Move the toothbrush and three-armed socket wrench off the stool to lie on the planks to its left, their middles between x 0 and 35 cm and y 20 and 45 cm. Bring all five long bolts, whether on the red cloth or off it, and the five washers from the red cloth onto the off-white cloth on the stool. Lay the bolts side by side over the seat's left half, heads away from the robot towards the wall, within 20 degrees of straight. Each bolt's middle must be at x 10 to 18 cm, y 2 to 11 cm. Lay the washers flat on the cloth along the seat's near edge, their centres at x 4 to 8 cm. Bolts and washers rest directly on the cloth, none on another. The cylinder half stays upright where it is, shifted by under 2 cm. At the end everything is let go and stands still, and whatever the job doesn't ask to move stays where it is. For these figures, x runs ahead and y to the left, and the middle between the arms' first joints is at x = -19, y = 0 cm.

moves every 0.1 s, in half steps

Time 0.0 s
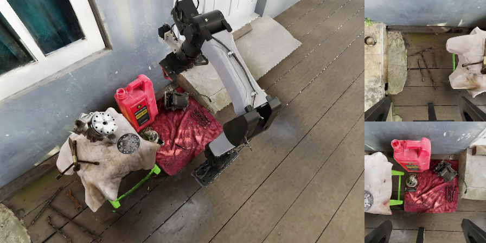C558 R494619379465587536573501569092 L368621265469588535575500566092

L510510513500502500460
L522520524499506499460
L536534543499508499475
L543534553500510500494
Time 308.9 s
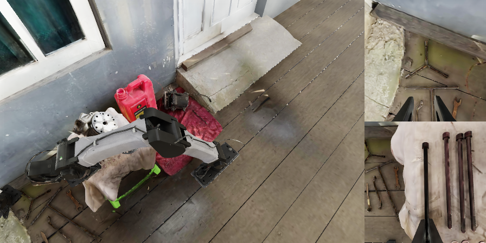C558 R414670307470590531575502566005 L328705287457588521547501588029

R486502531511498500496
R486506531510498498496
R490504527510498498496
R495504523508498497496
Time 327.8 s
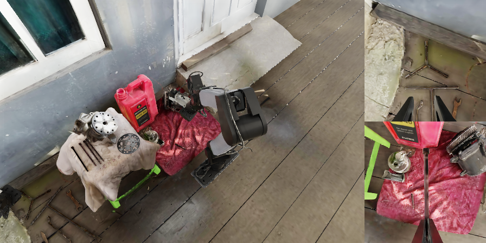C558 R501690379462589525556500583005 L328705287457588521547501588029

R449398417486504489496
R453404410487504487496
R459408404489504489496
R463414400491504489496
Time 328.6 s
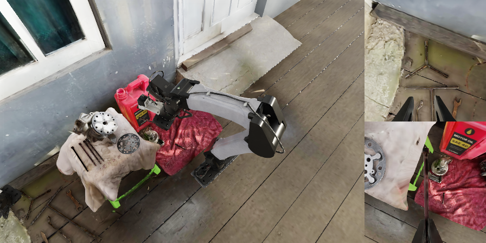C558 R478664351462592511539505592005 L328705287457588521547501588029

R504466453504510496496
R499466455506508500496
R495466451509506503496
R486462434509500506496
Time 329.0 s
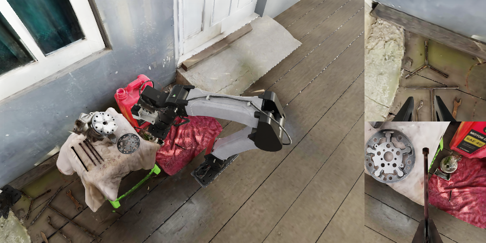C558 R474662338464593508534505594005 L328705287457588521547501588029

R492464453509504506496
R487464462507510507496
R478466459510512507496
R468466444510510507496
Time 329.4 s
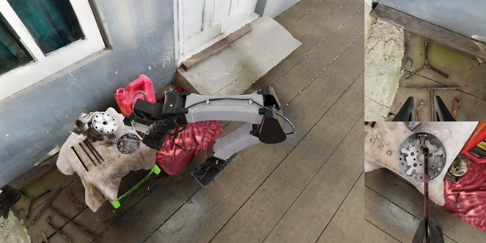C558 R470659327461592507528505596005 L328705287457588521547501588029

R477476464509512506496
R470478474509520506496
R460474472509524508496
R443470456509522508496
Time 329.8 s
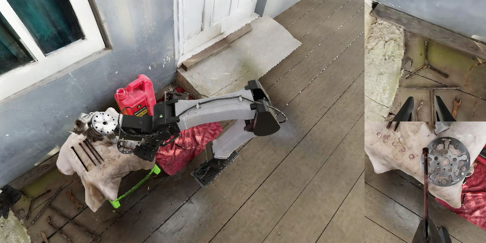C558 R465659318463592508529504596005 L328705287457588521547501588029

R457472472507522510496
R452472478509528511496
R445470477510530513496
R430470463510530513496
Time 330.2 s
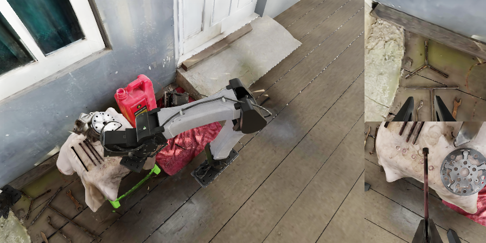C558 R456658309463592511534503594005 L328705287457588521547501588029

R449474478509526511496
R452474484509530511496
R447472480510532513496
R434472467511532511496
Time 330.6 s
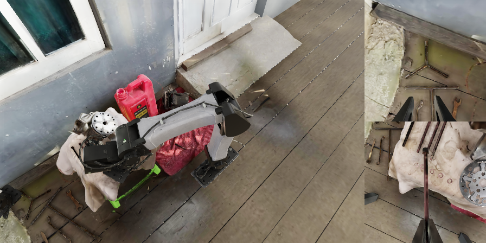C558 R446656302461591514542504591005 L328705287457588521547501588029

R456480479511526508496
R457482492511532505496
R452480498513536504496
R433478491513540507496
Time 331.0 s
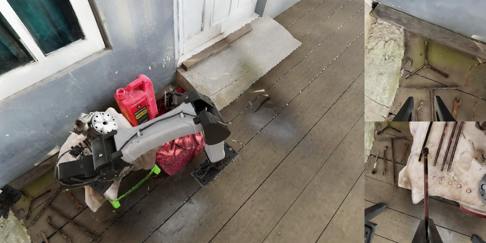C558 R435656296462591518552505586005 L328705287457588521547501588029

R437496514514544503496
R447508543514546500496
R461510560516544498496
R467518574514536500496
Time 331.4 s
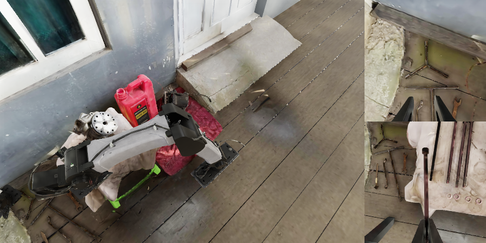C558 R424659295465591524563504577005 L328705287457588521547501588029

R469524578514530500496
R469528575513524501496
R471522561514518503496
R468514550513514507496
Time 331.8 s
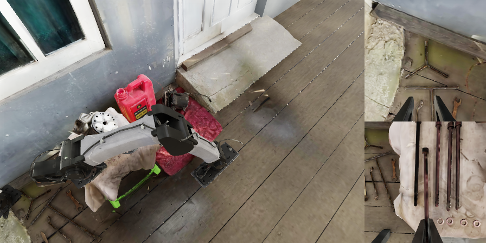C558 R420667306473592529572500570005 L328705287457588521547501588029

R468504541513510510496
R468502539513508510496
R471500539511506508496
R478498531513504507496
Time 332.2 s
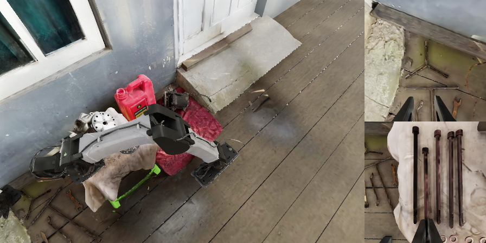C558 R417669308471591530574501568005 L328705287457588521547501588029

R481500529511504505496
R485502527511504503496
R485504527511504503496
R486506528510504501496
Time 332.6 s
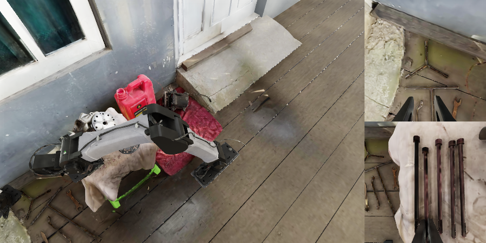C558 R414669311469590530574502567005 L328705287457588521547501588029

R486508528511504500496
R489508526510502498496
R496506521510502498496
R500506517508502497496
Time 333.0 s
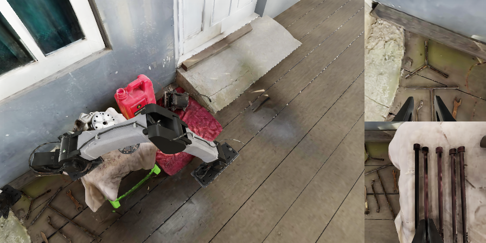C558 R413670312469590531574502567005 L328705287457588521547501588029

R502504516508502497496
R503504514508502497496
R503504514508502497496
R503504514508502497496
R503504514508502497496
R503504514508502497496
R503504514507502498496
R502504513507504498496
